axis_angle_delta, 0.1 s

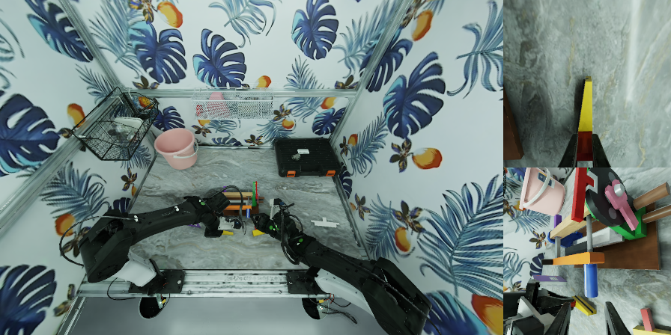R 230 -81 102, 59 67 -45, 6 -59 -80, 34. L 194 77 42, 0 -17 -98, -100 3 0, 14. Camera -56 -61 808, 63 0 -78, 0 -100 0

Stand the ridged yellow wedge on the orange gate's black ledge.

right position: 0.0 0.0 0.0; gripper: 3.5
left position: 0.1 -0.1 1.6; rotation: 0.07 -0.99 0.10 0.1; gripper: 0.0
